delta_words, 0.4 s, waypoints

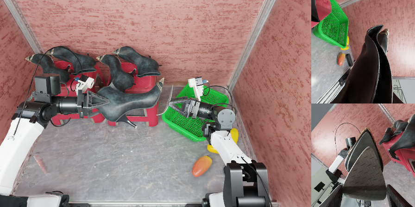R 63 512 420, -98 -15 16, 2 68 73, 65. L -173 506 403, 96 23 19, 26 -94 -20, 46. Camera 891, 1 78 63, 100 -1 0

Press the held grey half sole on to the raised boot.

R left 2 down 1 away 8 cw 2 close 5 L up 1 tipaway 0 close 45
